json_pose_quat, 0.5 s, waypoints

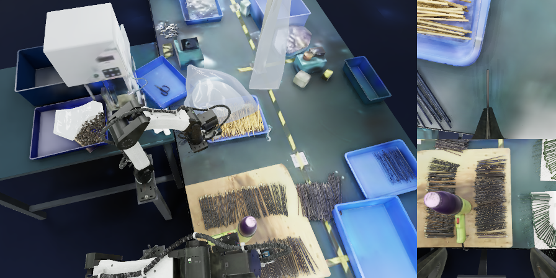R 269 -225 303, 47 0 -88, -1 -100 0, 93. L 250 270 43, 10 2 -100, 20 -98 0, 0. Camera 173 -254 1087, 11 47 -88, 97 -23 0
{"right": {"position": [0.269, -0.225, 0.303], "rotation": [0.000, -0.970, 0.004, -0.245], "gripper": 0.093}, "left": {"position": [0.250, 0.270, 0.043], "rotation": [0.007, -0.994, -0.098, -0.049], "gripper": 0.000}}

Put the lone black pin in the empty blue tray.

{"right": {"gripper": 0.094}, "left": {"position": [0.192, 0.310, 0.084], "rotation": [0.022, -0.928, -0.368, -0.057]}}
